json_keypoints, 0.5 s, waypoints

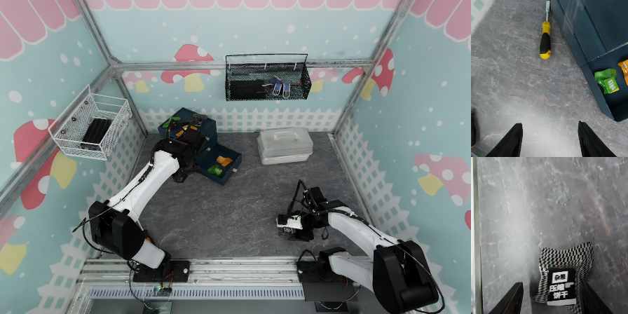R 141 -194 33, -1 47 -88, 100 -4 -3, 58. L 318 237 208, 37 27 -89, 56 -83 -1, 58. Camera -136 30 859, 63 0 -78, 0 -100 0
{"right": {"points": [141.7, -250.0, 138.9, 101.6, -192.4, 34.0, 179.5, -195.1, 31.7]}, "left": {"points": [272.8, 205.3, 314.3, 339.4, 205.0, 207.3, 295.8, 269.2, 208.1]}}

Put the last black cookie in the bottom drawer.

{"right": {"points": [147.5, -245.1, 122.8, 111.7, -187.5, 16.4, 190.1, -192.2, 16.3]}, "left": {"points": [272.5, 205.3, 313.9, 339.9, 204.9, 207.3, 295.9, 269.4, 207.8]}}
